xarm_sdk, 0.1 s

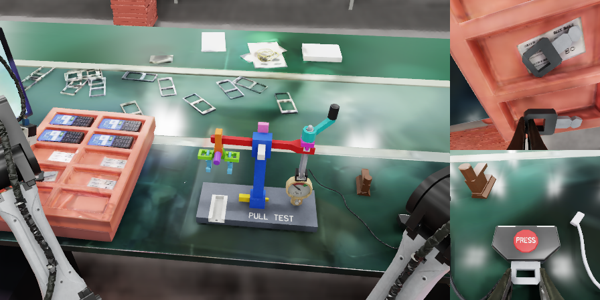R 319 -424 25, 83 7 -55, 5 -100 -5, 30. L 316 507 109, 3 1 -100, -27 -96 -1, 5. Camera -262 -45 730, 76 8 -64, 10 -99 0
right.set_servo_cartesian([318.9, -423.8, 24.9, -175.2, -56.4, -1.1])
right.set_gripper_position(270)
left.set_servo_cartesian([315.6, 506.5, 108.6, -179.2, -1.5, -15.5])
left.set_gripper_position(48)

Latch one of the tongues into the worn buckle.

right.set_servo_cartesian([320.7, -397.6, 50.2, -162.5, -58.8, -9.2])
right.set_gripper_position(0)
left.set_servo_cartesian([319.1, 487.4, 112.8, -181.7, -5.9, -9.3])
left.set_gripper_position(0)
